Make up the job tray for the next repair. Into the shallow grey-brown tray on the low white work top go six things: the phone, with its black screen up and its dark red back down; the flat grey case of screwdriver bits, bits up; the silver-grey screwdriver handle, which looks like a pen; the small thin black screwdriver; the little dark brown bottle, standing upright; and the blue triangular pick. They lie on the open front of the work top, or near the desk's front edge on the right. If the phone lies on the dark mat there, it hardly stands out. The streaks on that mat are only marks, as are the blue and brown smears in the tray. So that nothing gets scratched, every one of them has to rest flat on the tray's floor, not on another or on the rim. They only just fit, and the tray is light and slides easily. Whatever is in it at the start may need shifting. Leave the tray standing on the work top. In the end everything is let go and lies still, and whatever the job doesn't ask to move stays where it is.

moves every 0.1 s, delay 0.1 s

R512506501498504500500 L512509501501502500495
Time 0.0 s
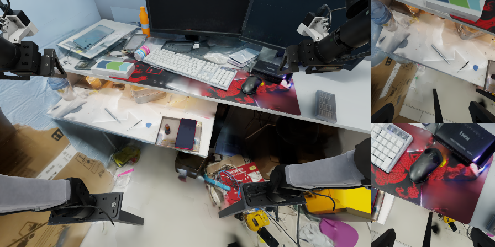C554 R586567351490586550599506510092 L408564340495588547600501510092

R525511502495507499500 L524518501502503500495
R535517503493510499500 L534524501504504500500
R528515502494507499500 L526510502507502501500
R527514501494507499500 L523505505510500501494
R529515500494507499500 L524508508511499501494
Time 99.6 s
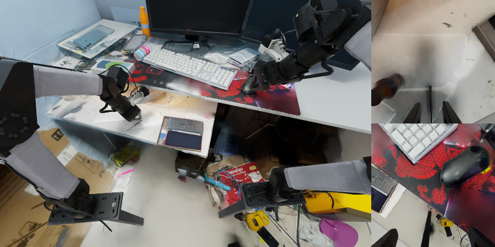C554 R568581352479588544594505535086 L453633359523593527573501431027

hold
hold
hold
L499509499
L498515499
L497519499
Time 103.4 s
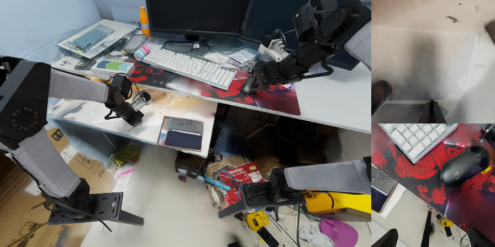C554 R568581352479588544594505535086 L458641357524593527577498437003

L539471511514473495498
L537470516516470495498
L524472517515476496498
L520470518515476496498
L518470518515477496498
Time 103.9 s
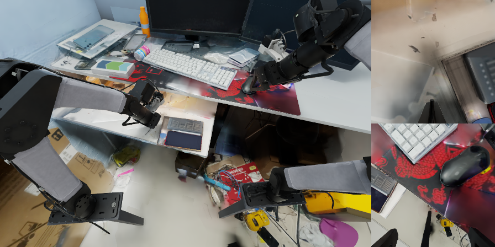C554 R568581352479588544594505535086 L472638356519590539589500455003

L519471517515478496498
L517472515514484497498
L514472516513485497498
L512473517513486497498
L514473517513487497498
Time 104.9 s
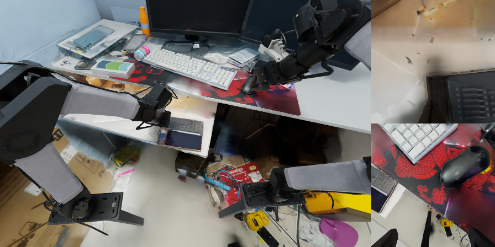C554 R568581352479588544594505535086 L480635357509585552598503479003

L510479515509492498498
L510480513508494497498
L511481512508496497498
L511481511507497497498
L511481511507497498498
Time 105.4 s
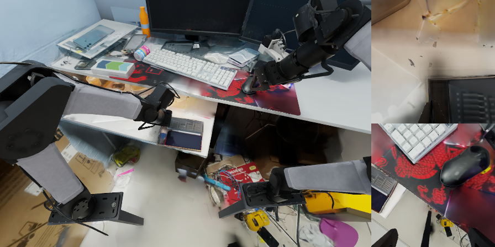C554 R568581352479588544594505535086 L480634358506583555598504483003

L510483510506497497498
L505488507505498499498
L498495504503498500498
L496497502
L498498501
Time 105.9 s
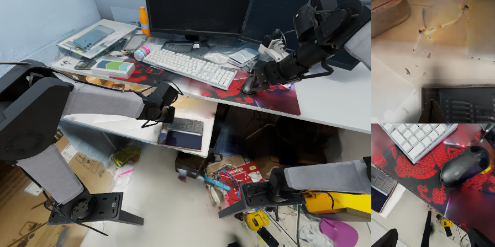C554 R568581352479588544594505535086 L483630361507580559599502485003

L498498500
hold
hold
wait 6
L499502500
L500503501
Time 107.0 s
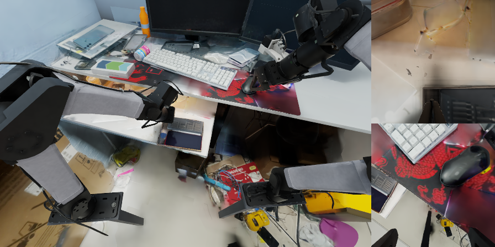C554 R568581352479588544594505535086 L483630361507580559599503486003

L501505501
L501508500
L500512499
L500514499
L501513500
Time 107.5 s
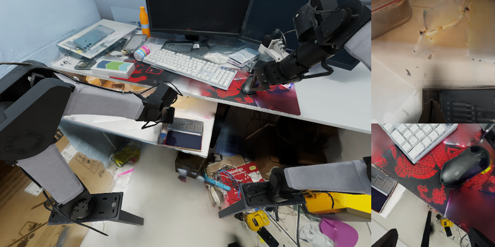C554 R568581352479588544594505535086 L483631361508579561599501486003

L501515500
L500518499498501502498
L499520498497501503498
L498521498497501503498
L498522498497501503498
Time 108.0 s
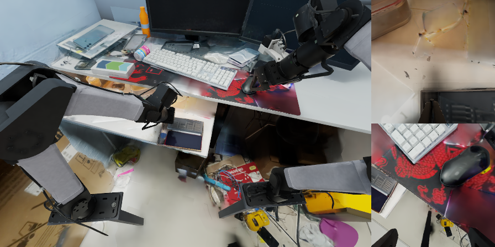C554 R568581352479588544594505535086 L484631361509578562599500486003

L499520498497501503498
L499518497497501503498
L499517498497501503498
L498516498497501503498
L498516497496501503498
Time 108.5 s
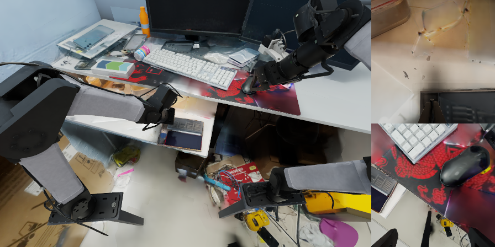C554 R568581352479588544594505535086 L484632362509578562599500486003

L498517497496501504498
L499514497497501503498
L499508498498501502498
L500502500
hold
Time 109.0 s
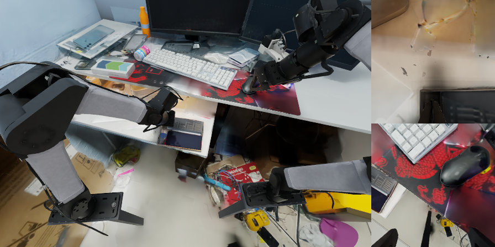C554 R568581352479588544594505535086 L483636361507580560599502486003

hold
L501500501
L500499503
L500499503
L501500502
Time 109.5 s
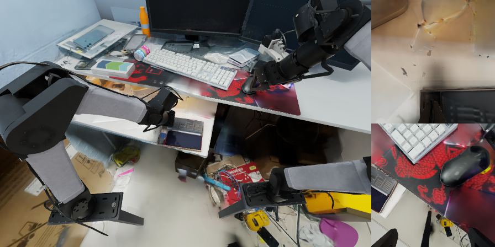C554 R568581352479588544594505535086 L483636361507580560599503485003

L501500502
L501500502
L501500502
hold
hold
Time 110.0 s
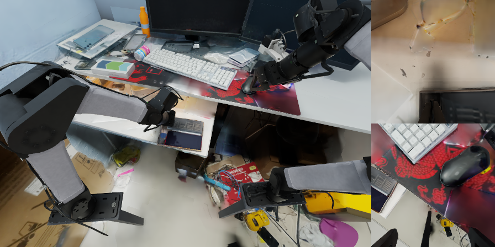C554 R568581352479588544594505535086 L483636361507580560599503484003

hold
hold
L499500500500499499514
L500500500500499499507
hold
hold
